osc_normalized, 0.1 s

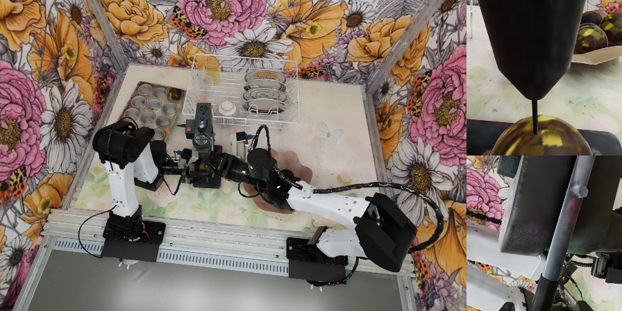R 193 68 208, 30 92 -24, 25 -32 -91, 40. L 244 98 46, 17 -97 -16, -98 -18 5, 57. Camera -133 -23 895, 46 3 -89, 10 -99 2

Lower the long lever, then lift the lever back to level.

[0.001, -0.002, -0.071, -0.009, -0.063, 0.045, 0.24, 0.000, 0.000, 0.000, 0.000, 0.000, 0.000, -0.16]
